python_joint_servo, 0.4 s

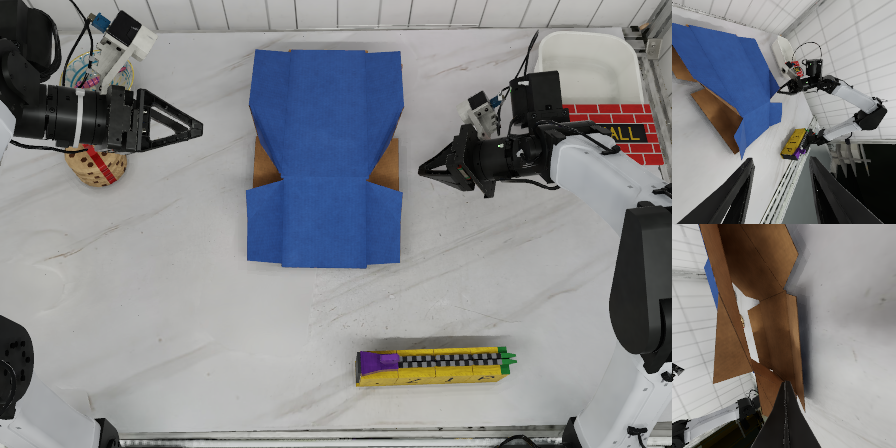R joints 6 114 76 -27 -49 32, 418 -131 84, 19 78 -60, -15 -58 -80, 0. L joints 4 102 103 -78 61 17, 362 179 277, 15 -87 -48, -43 -49 76, 57. Camera -7 6 846, 40 0 -91, -1 -100 0
right.servo_j([0.111, 1.982, 1.322, -0.475, -0.849, 0.556])
right.gripper.move(0.000)
left.servo_j([0.068, 1.785, 1.789, -1.370, 1.068, 0.300])
left.gripper.move(0.057)

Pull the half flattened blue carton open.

right.servo_j([0.110, 2.007, 1.298, -0.410, -0.845, 0.579])
left.servo_j([0.071, 2.051, 1.890, -1.092, 1.119, -0.055])
left.gripper.move(0.058)
